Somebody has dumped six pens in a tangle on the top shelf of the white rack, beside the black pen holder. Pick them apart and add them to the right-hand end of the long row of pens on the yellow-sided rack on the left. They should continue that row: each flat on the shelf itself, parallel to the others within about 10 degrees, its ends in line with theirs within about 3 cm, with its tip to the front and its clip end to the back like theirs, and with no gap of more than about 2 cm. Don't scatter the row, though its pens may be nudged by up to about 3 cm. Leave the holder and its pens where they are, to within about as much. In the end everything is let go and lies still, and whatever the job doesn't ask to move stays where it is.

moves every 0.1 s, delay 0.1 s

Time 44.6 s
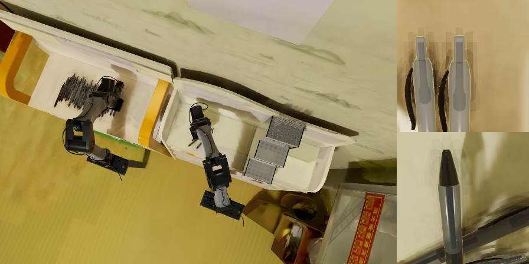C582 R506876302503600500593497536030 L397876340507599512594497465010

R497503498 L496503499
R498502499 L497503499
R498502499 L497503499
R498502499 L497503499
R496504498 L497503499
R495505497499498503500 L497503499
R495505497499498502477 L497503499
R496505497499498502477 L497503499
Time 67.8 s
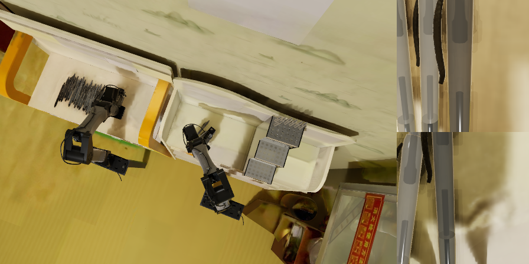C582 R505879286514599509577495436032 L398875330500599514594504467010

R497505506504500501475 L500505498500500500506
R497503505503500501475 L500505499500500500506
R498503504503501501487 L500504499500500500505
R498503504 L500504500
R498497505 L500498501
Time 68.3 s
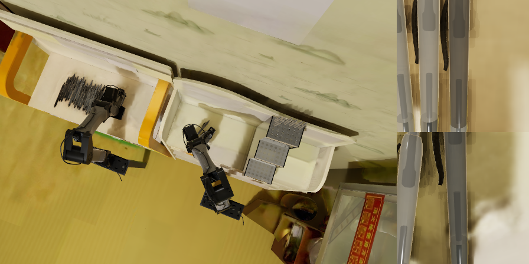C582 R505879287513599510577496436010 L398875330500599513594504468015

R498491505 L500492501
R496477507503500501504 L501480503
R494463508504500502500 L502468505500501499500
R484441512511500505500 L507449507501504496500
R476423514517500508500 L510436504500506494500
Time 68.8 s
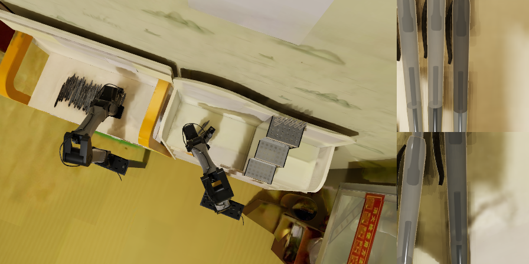C582 R504876287513599509577496436010 L398869331501599514595504468015

R462413512525499514500 L518428492498512488500
R451412510531499519500 L525426480496518482500
R445417504534499525500 L535430466496525475500
R441419503536499530500 L540433458497529470500
R440421501536499535500 L547437454500532465500
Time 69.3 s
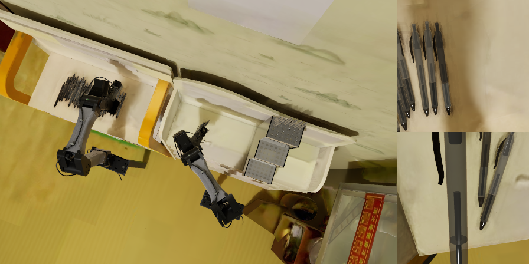C582 R489847288494592538578528445010 L405840331518597519588493454015

R439420499536499539500 L552437454503533461500
R439414496534499544500 L557437454504530457540
R440407493533498548500 L560434455504528455540
R443399491531498552500 L562434455497522453540
R446394489529496554500 L565432455490519452526
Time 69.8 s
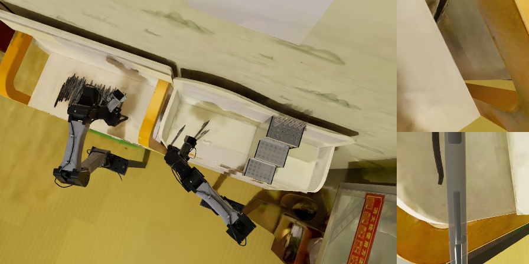C582 R468825281457564563561573467010 L420819315560579511561464429059

R449398493525496552500 L565439453474514456517
R452402498522496550500 L563444453461509461500
R457419508517497541500 L554455459452505472500
R461438515513498533500 L546465466448503482500
R471453516510499524500 L536476478455501490500
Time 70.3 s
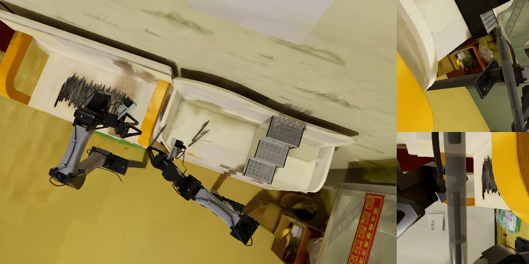C582 R448805280432526569523596487010 L443802296586546477529419448080

R479452512510499521500 L529485487461501494500
R487445506510498520500 L522490492470501496500
R492444503510498519500 L518492495475502497500
R495455501509499516500 L514493498484502496484
R495467500508499515500 L511493501490502495484
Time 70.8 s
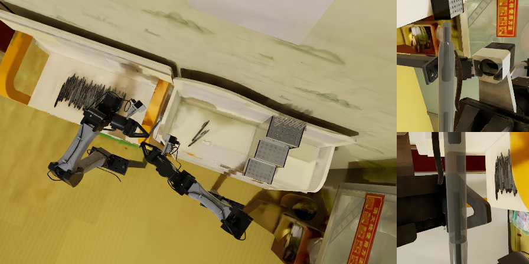C582 R443803283431520569517598489010 L449800291586537464532407480074

R496469500508499514500 L508493502494502494491
R497471500507499513500 L507494502496503493500
R498474499506499511500 L507494502497503493500
R497474499506499511500 L507494502497503493500
R497475498506499511500 L507495502497503493500
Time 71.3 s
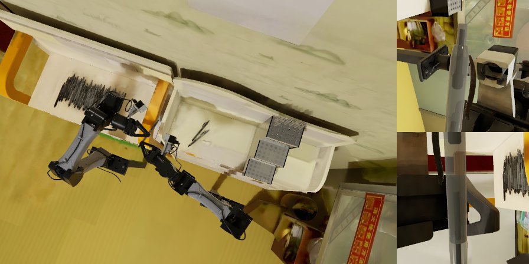C582 R443802284430517569515598491010 L450799291586536463532407483065

R498475499506499511500 L507494502498503493500
R498476499505499510500 L507495502498503493500
R499476499505499510500 L507495502498503493500
R498476498505499510500 L507495502498503493500
R498476498505499510500 L507495502498503493500
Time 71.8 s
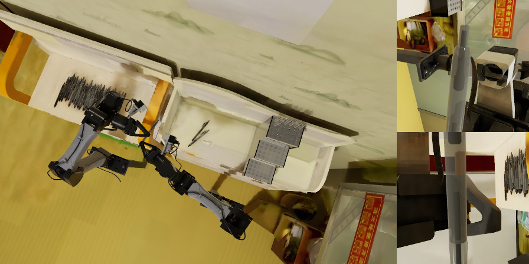C582 R443802284430516570514599491010 L450799291586536464532407484065

R498476498505499510500 L507495501498503493500
R498476499505499510500 L507495501498504493500
R498476499505499510500 L506495501498504493500
R499477499505499509500 L506494501498504493500
R499478499505499509500 L506494501498504493500
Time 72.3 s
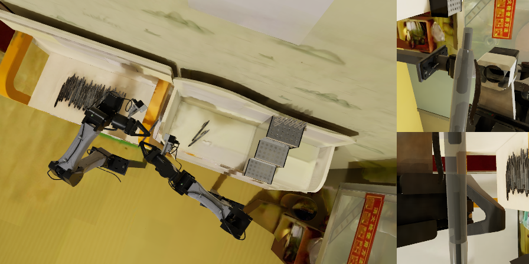C582 R443801284430515570513599491010 L450799291586536464532407484065

R499479499505499509500 L506495501498504493500
R498479499505499509500 L506494501499504493500
R498479498505499508500 L506494501499504493500
R498480498504499508500 L506494501499504493500
R499480499504499508500 L506494501499504493500
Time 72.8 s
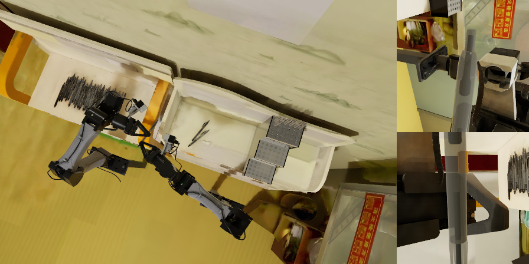C582 R443801284430515569512599492010 L450800291586536463532407484065

R499480499504500508500 L506494501499504493500
R499480499504499508500 L505494501499503493500
R499480499505499508500 L504494500500502494500
R500480500505500508500 L502496500501502496500
R499480499505499508500 L502498500501501497500
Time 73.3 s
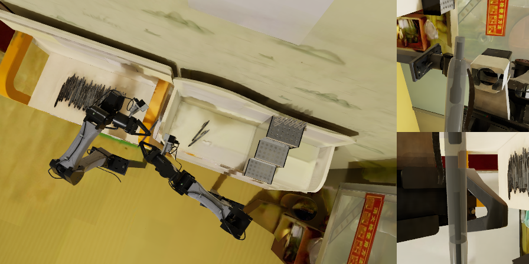C582 R443801283429515569512599491010 L451799291586532461528405485065

R499480499505499508500
R499480499504500508500
R499480498504499508500
R499480499504500508500
R500481500505500507500
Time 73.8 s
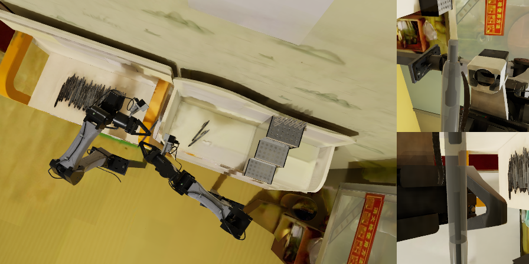C582 R443800283429515569512599491010 L451798292587531461526405484065

R499481499505500507500
R500480500505500507500
R500480500505500507500
R500481500505500507500
R499477499506500510500 L499499498499500500490
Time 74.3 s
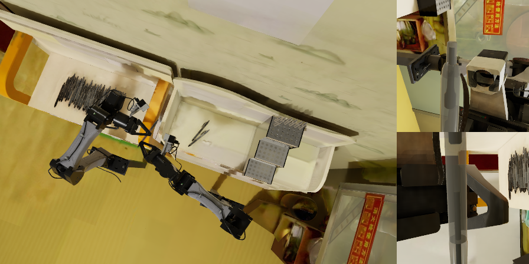C582 R443800283429515569512599491010 L452798292587530461526405484065

R499473499508500513500 L499497497499500500490
R499472499509500514500 L499497497500500500460
R499473499508500513500 L499497498500500500460
R499474499507500512500 L499497498500500500468
R499477499506500510500 L499497498500500500488
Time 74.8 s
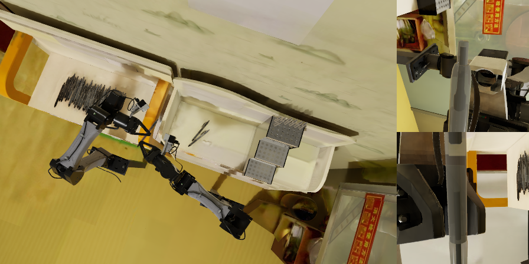C582 R443798284429508570506600495010 L452798291587530460526405485012

R499481499505500508500 L499497498
R499481499505500508500 L499497498
R499481499505500508500 L499497498
R499481499505500508500 L499497498
R499481499505500507536 L499497498
R499481499505500507536 L499497498
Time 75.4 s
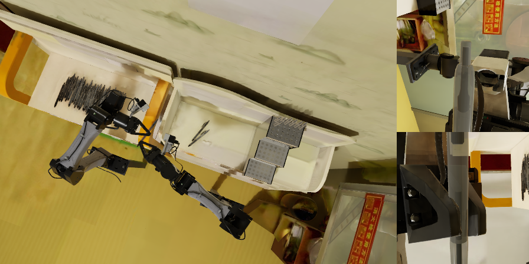C582 R442798284429507570505600495016 L452798291587530460526405485011

R500482499505499507522 L499497499
R500483499505499506500 L499498499501500500504
R500484498504500506500 L499498500
R500485498504499505500 L499498500501500500490
R504484494504500505500 L499498500
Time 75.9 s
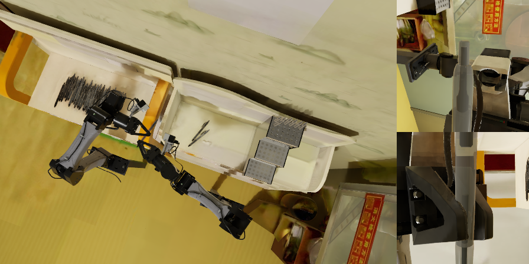C582 R442797284429505570504600496044 L452798291587530460526405485011

R508482490504500505500 L499498500501500500504
R522485481502501501500 L496498504507499498500
R536485472500502498500 L493497507512498497500
R545503480494504486500 L484498515525497495500
R547526494488507475500 L477500524536496494500
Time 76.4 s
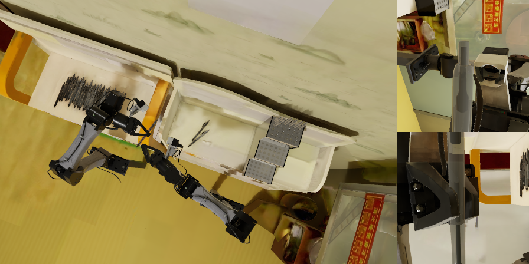C582 R448796279428508569506600494044 L451797291587530461524405481011

R544556513480509463500 L465509536550495500500
R544570524475510457500 L457518543560496507500
R547570524471508457500 L450534549556497521500
R548572520467506459500 L446548552548498533500
R551572513463505462500 L445561555530496542500
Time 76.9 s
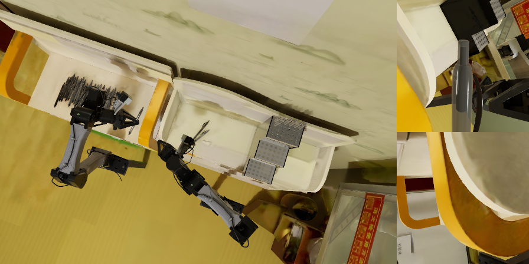C582 R466819287455560566547579460044 L436802307587548495533434432011

R552570507460504465500 L444570558515492547500
R552569499458504470500 L445577559502486548500
R552568494457504473500 L444578559497482547500
R546570489459504479500 L446580559496477545500
R539570487463503483500 L448584559494472544500
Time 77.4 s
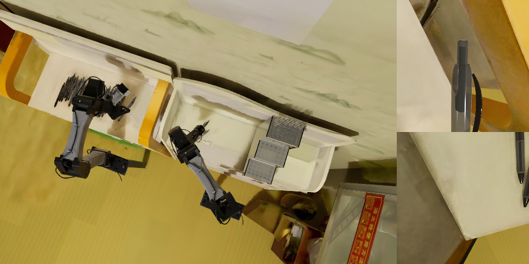C582 R483847293488594531562531428044 L422824323557582505564460435011

R527563486472502489500 L453590551496471540500
R516555488480501493500 L457592546499473536500
R507540492489500497500 L465586534502478529500
R504534494494499499500 L471577528505483523500
R503527496 L478561521507488517500
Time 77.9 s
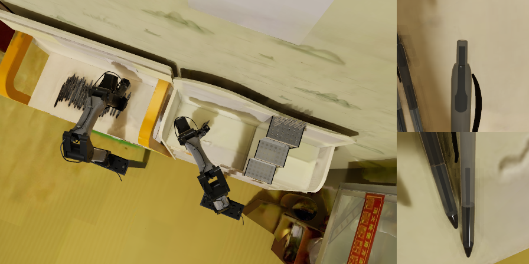C582 R491871290502600500561499421044 L410857335519598505590484459011

R503523499 L483549517507492513500
R502518500 L487536515506495510500
R502516500 L488530512505497508500
R503512499 L489526508504497508500
R503508499 L488525504502498507500
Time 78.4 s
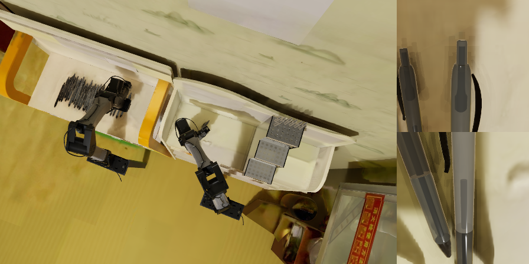C582 R491878290502600500562499421044 L409872338513599510593492465011

R503505498 L488520503501498507500
R504504497 L488516503501498507500
R504504497 L488512502500498507500
R504504496 L488512501500498508500
R504504496 L487512500499499508500
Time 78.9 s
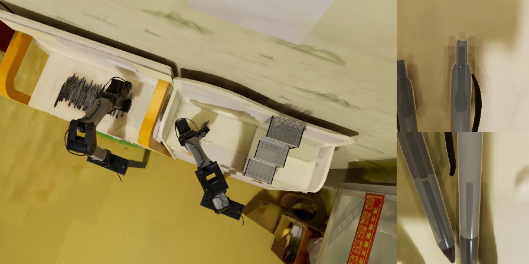C582 R491879290501600501562500421044 L409874339513598512594492465011

R504504496 L487512500499499508500
R504504496 L487512500499499508500
R504504496 L487512500499499508500
R504504496 L487511500499499508500
R504503496 L487511500499499508500
R502502497 L489509500500499507500
R501501498 L490507500500499506500
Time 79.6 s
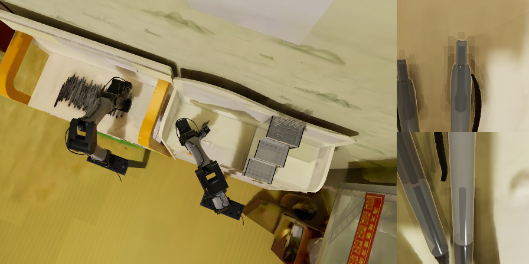C582 R492880290502600499562499421044 L408875339511599511594494466011

R501500498 L490507500500499505500
R501500498 L491507499500499505500
R501500498 L491507499500499505500
R501500498 L490507499500499505500
R501500498 L490507499500499505500
R501500498 L491507499500499505500
L491507499500499505500
L490506499499499505500
L490506499499499505500
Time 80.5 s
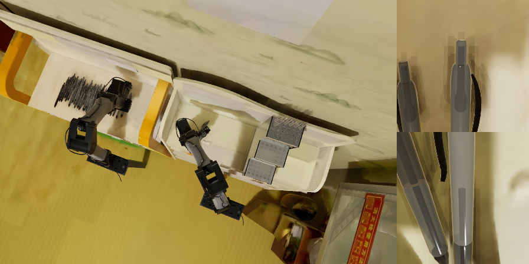C582 R492880290502600499562499421044 L408876339511599512594494466011

L491506499499499505500
L490506499499499505500
L490506499499499505500
L490506499499499505500
R501500499499500500462 L486507499499499507500
R501500499499500500462 L481508499499499510500
R501500499499500500481 L481508498499499509500
L483507498499499509500
L483507498499499509500
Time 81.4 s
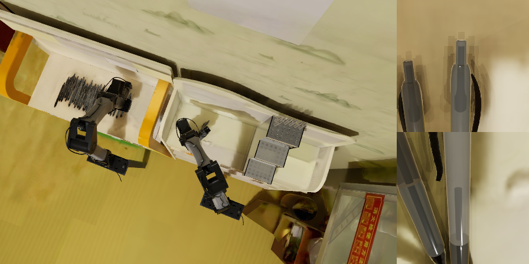C582 R492880289502600499562498422010 L407876339509599512594496466011

L483507498499499508500
R500493501 L483507498499499508514
R499486501 L483507498499499508506
R497471503501501500500 L484507497499499508500
R494456507503500502500 L486507497498499507500
R484432512512500508500 L488501497498500506500
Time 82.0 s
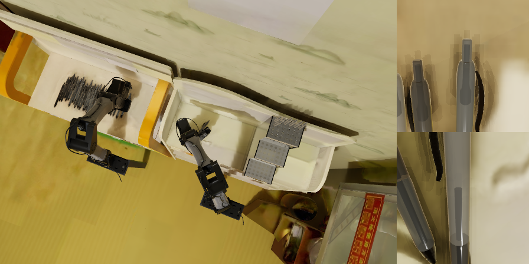C582 R493878288503600495562495422010 L406876340507599513594498466017

R475413513519499513500 L488495498498500506500
R463399511529498522500 L489481500498500505500
R451395511536497529500 L491468502499500504500
R444399504540495535500 L497445501499503500500
R441406501542495539500 L502428499500506496500
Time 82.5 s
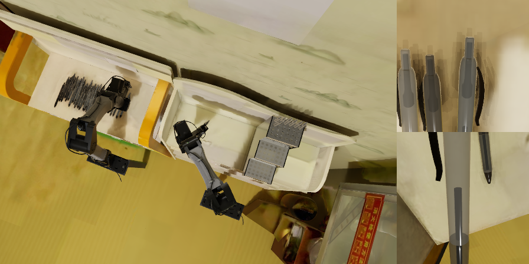C582 R484849290484597520563526427010 L405873340504599511594500467017

R441406498542493543500 L509415487500511490500
R440399498544492546500 L515412474499516484500
R441389495545490549500 L523417457498522477500
R442381490545488551500 L529422447498527471500
R443382490542488550500 L536426441501530466500
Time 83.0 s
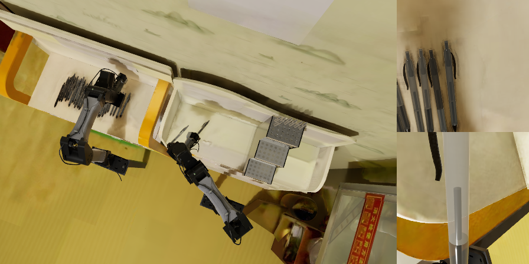C582 R467825283444566550548575454010 L409843339520597516588490453017

R444385491539488547500 L542427439504531463500
R447403499531491540500 L548428439505529460540
R451418505525494533500 L552427439505526457540
R462438508518497525500 L555428439499521455540
R473446508515498520500 L558428438493517453525
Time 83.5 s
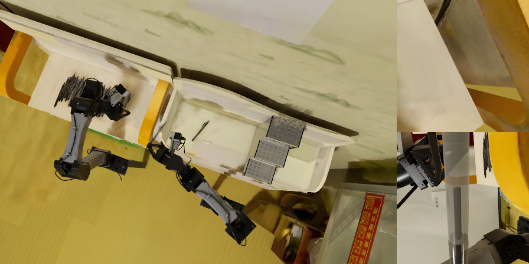C582 R448807282421528555522596482010 L422820321560579509560462429060

R485440505515500519500 L559435437477513457516
R492436502515500518500 L559441437462509461500
R495439500513501517500 L550455444451506473500
R495443499512500516500 L542466452446503483500
R496445499512500515500 L531475466454501491500
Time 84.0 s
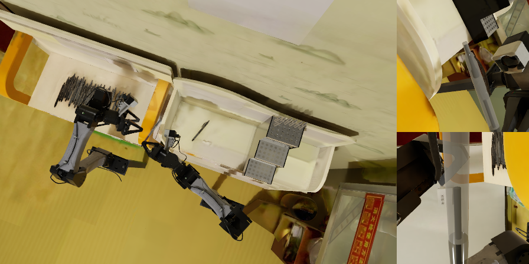C582 R444806284419524554519597485010 L444802298586545477527420447080

R496445499512500515500 L525483476460501496500
R496445499512500515500 L518486484469501498500
R496445499512500515500 L515489487475501499500
R496451499512500515500 L509490490483501498484
R496456499511500515500 L506490492489502496484
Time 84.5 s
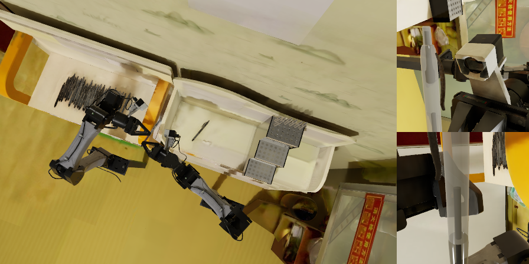C582 R444806284419523554518597485010 L450800293586536464530407478077

R496457498511500515500 L504490495494502495491
R496460498510500514500 L503491495496502495500
R497463498509500513500 L503491495497502495500
R497465497509500512500 L503491495497503494500
R497466497509500512500 L503491494498503494500
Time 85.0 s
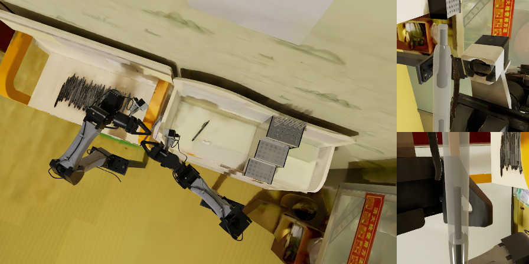C582 R443804284419520555516598488010 L451800293586535463531406483065

R497466497508500512500 L502492494498503494500
R497466497508500511500 L502492494498503494500
R497466497508500511500 L502492494498503495500
R497466497508500511500 L502491494498503494500
R497466497508500511500 L502491494498503494500
R497466497508500511500 L502491494498503494500
R497466497508500511500 L502491494498503495500
R498467498508500511500 L502491494498503495500
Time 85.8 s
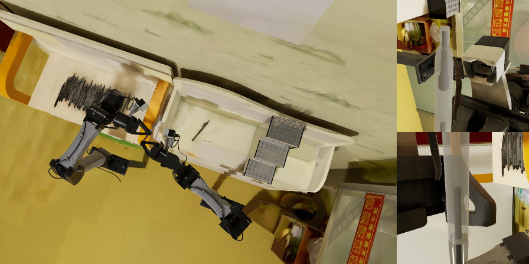C582 R443803284418519555515598488010 L451800293586535463531406484065

R499470499508501510500 L502492495499503495500
R500474500507501508500 L502493496499502496500
R501478499506501507500 L502493496499502496500
R501480500505501506500 L502493496499502496500
R502481500505501506500 L501494496499502496500
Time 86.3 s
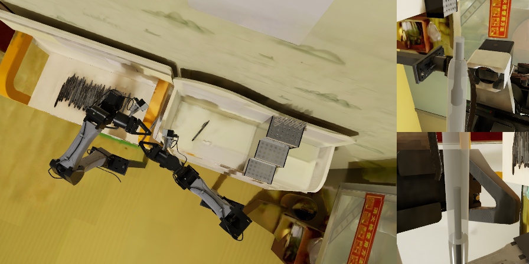C582 R442800283417514555511599491010 L451799292586534462530406484065

R502481500505501506500 L501494496499502496500
R502481500505501506500 L501494496499502496500
R502481500505501506500 L501494496499502496500
R502482500505501505500 L501494496499502496500
R502482500505501505500 L501494496499502496500
R502482500504501505500 L501495496499502497500
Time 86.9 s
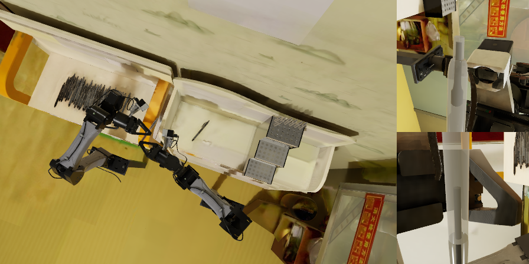C582 R442800283417513555510599491010 L451799292587532462529405485065

R502482500505501505500 L501496497
R502482500505501505500 L501497498
R502482500505501505500 L500498499
R502482500505501505500
R502482500505501505500
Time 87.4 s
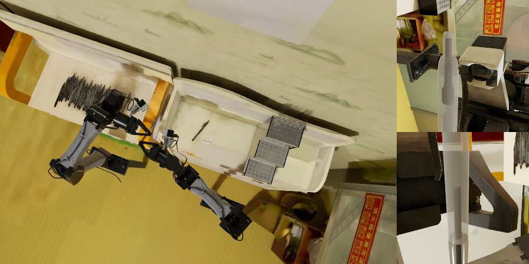C582 R442799283417513555510599492010 L451798291587530460527405486065

R502484499504501505500
R502486499503500504500
R502490499502500503500
R501492498
R502492498
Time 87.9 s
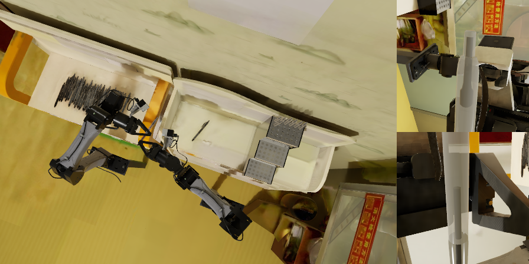C582 R442797284417509556507600494010 L451798291587530460526405485065

R502493498
R502493498
R502493498 L500499500500500500460
R502493498 L500499500500500500460
R502493498 L500499500500500500461
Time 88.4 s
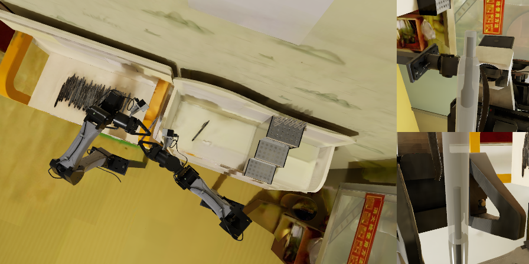C582 R442797284417509556507600494010 L451798291587530460526405485026

R502493498 L500499500500500500481
R501494498 L500499500500500500492
R502493499
R501494499
R501494499
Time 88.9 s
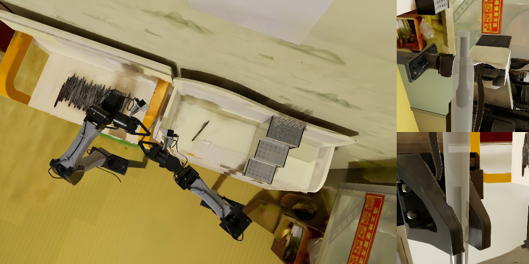C582 R442797284417509556507600494010 L452797291587529460525404485010

R501494499
R501494499
R502494499
R501494499
R501494499
R501494499
R501495499501500501536
R501495499501500501536
R501496500501500501522
R499502501
R498505502
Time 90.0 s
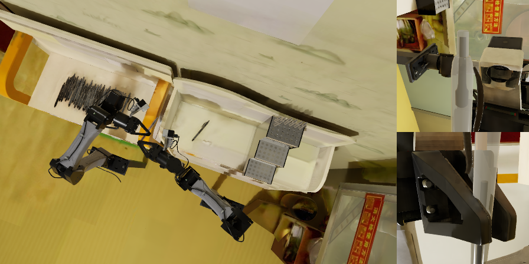C582 R443794283417506556504600496044 L452798291587530460526405484010

R498506501
R504505499
R509503496
R526506492497502494500 L496499502505499498500
R541511489495503491500 L493499506511498497500
R553534499488508480500 L485499513523497495500
